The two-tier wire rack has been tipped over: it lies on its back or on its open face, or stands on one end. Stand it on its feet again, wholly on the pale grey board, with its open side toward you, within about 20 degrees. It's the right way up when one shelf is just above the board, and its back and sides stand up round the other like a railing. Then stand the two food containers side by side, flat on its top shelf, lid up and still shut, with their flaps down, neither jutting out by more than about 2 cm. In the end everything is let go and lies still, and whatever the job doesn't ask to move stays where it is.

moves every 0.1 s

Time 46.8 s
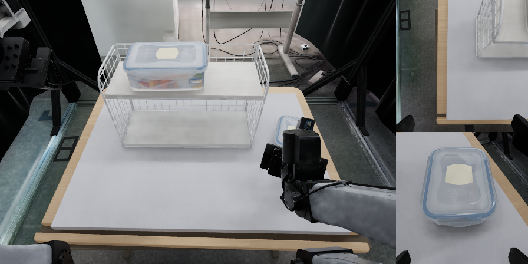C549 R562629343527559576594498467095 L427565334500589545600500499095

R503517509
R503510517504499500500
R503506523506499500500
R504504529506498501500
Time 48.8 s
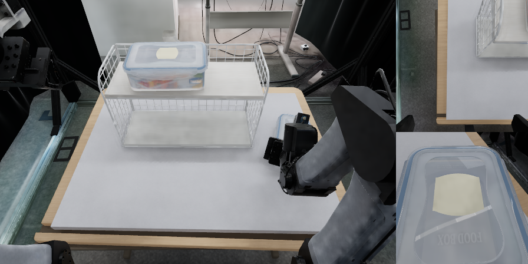C549 R567639358528558577594498467084 L427565334500589545600500499095

R500482500500500500505
R499469490
R498457481
R495454469500500499500
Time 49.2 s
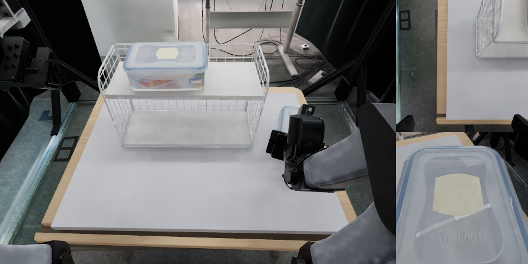C549 R567627357527554579595500468084 L427565334501589545600500499095

R491462457496499499500
R487475449491499498500
R484483446488498498500
R482485446487499498500
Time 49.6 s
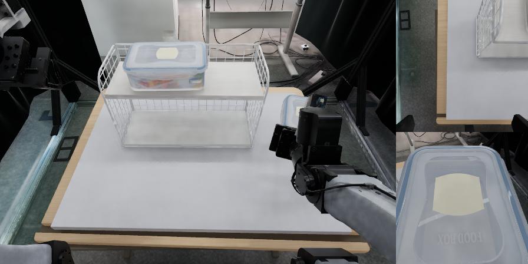C549 R562611346523552582596500472084 L427565334501589545600500499095

R483482447488501498500
R479473451490501497500
R478466452491501497500
R475464454492501497500
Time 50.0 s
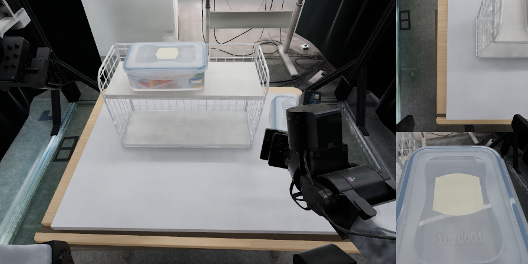C549 R549599333516556581598499482084 L427565334501589545600500499095

R476463456493503496500
R474463466494503496500
R475463477496503495500
R482471494498504495500
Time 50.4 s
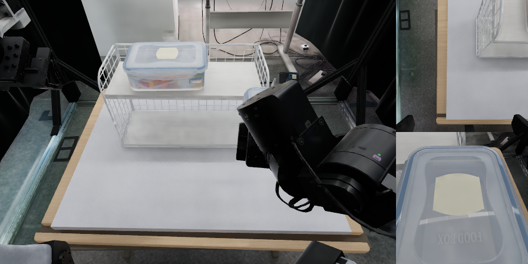C549 R532585325507561579600498493084 L427565334501589545600500499095

R487477506501503496500
R491482513503502497500
R493484518504499498500
R493484521505498499500
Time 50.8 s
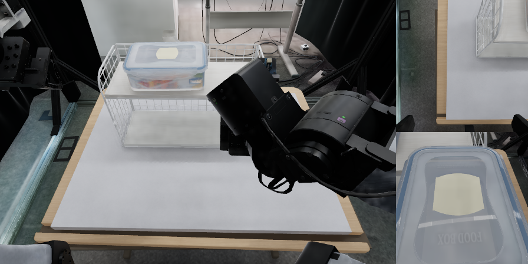C549 R527583329508562578600495494084 L427565334501589545600500499095

R493486521505497501500
R492487519505496501500
R492487516505496502500
R493487514505497502500
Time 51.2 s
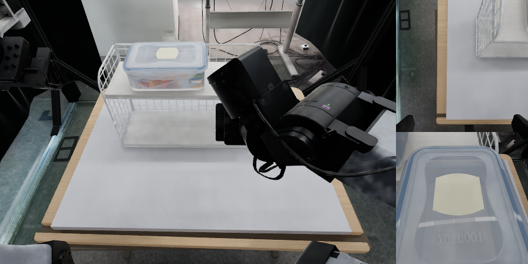C549 R525582334505562578600495498084 L427565334501589545600500499095

R494487512505497502500
R495487512505498502500
R496487511505498502500
R495487511505498502500
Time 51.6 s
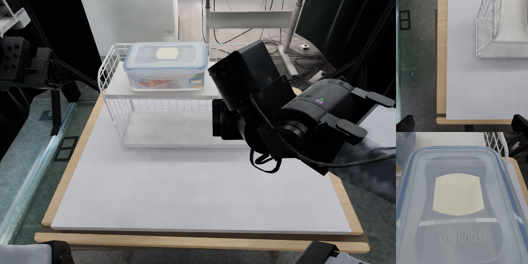C549 R523582337502562579600496501084 L427565334501589545600500499095

R496487509505499502500
R498487507505500502500
R500488505505501501500
R501488504504501501500
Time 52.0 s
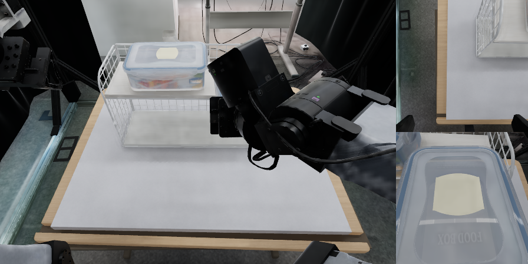C549 R521582338500561579600496503084 L427565334501589545600500499095

R502488503504501501500
R502488503504501501500
R502490502504502501500
R502493501503501501500
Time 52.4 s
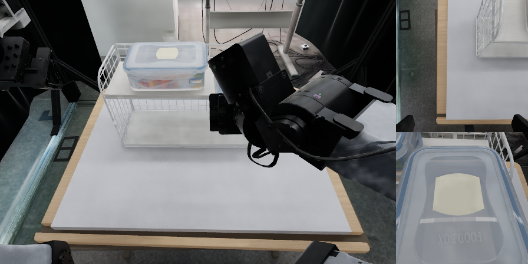C549 R521580338499560580600497503084 L427565334501589545600500499095

R503495501
R503495500
R503497500
R502498500
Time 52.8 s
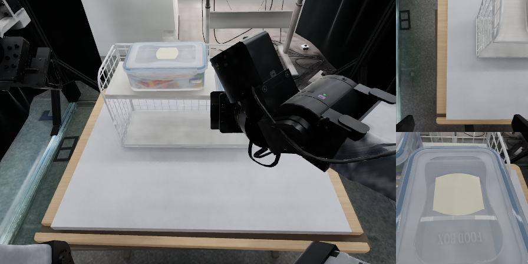C549 R522579339499559581600498502084 L427565334501589545600500499095

hold
hold
hold
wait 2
R503495514500501498500
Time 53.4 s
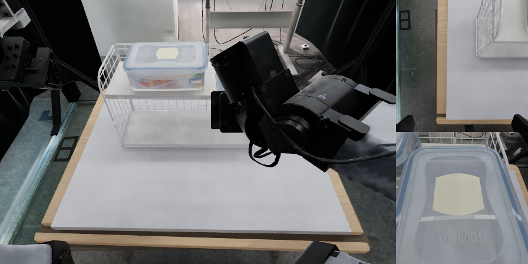C549 R522579339500558581600498502084 L427565334501589545600500499095

R506490527500501497500
R504491526
R498494529499498498500
R494496532499496498500
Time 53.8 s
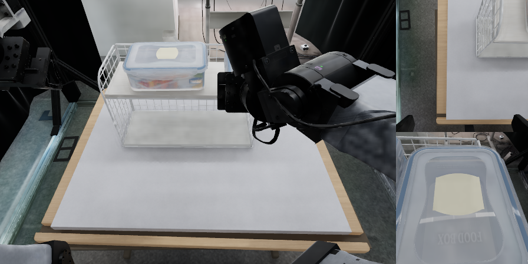C549 R526574348506557582600494496084 L427565334501589545600500499095

R492497529499496498500
R491507532499497500500
R488516533499496501500
R489517528499497502500
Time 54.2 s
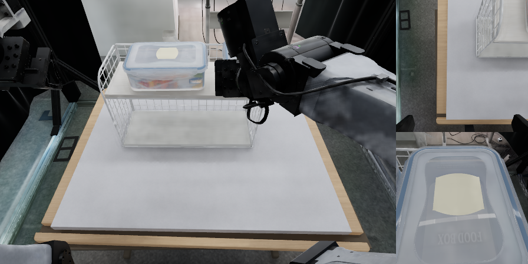C549 R526576358509557582600491496084 L427565334501589545600500499095

R489520527499497503500
R488518524500497504500
R489520524500497504500
R489520518499497504500
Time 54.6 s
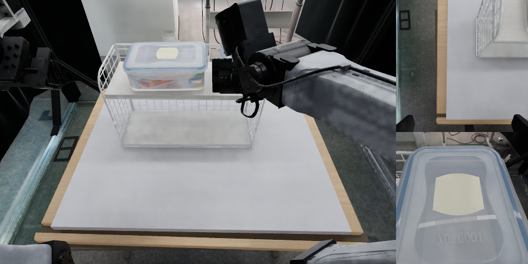C549 R525580365508557582600493495084 L427565334501589545600500499095

R490520514499497503500
R491520511499497503500
R493522510498497503500
R493525508497497502500
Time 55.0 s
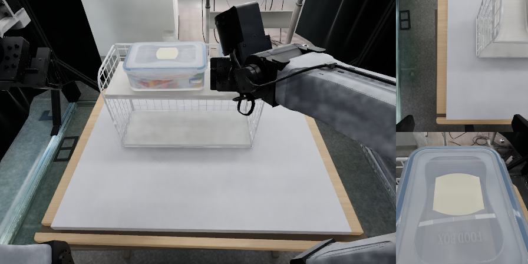C549 R524581368507555583600495494084 L427565334501589545600500499095

R493522506496497502500
R493522503496496501500
R493523501496496501500
R494525500497497501500
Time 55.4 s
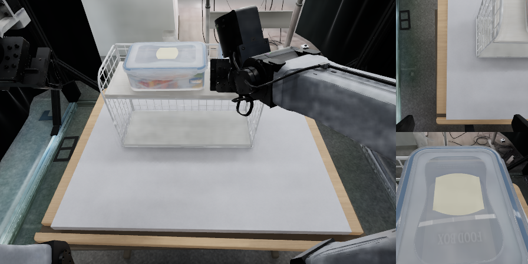C549 R524583370507555583600495495084 L427565334501589545600500499095

R494525499496497501500
R494522499496497501500
R494518500497497501500
R494517500497497501500
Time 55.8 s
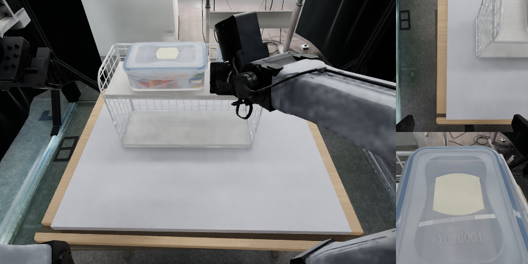C549 R524584370507555583600496495084 L427565334501589545600500499095

R494518499496497501500
R494518499496497501500
R495516499496497501500
R496511499497498501500
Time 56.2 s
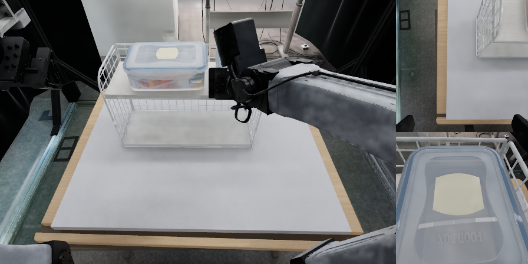C549 R523588370505557582600496497084 L427565334501589545600500499095

R498504500
R499503499
R500502499
R501502499
